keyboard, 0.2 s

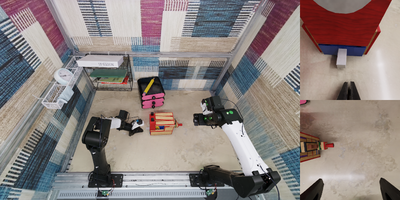R 319 679 386, 0 91 42, 100 0 1, 89. L -58 896 422, 83 56 2, 7 -6 -100, 3. Camera 911, 1 78 63, 100 -1 0

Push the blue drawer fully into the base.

L> f1 x1
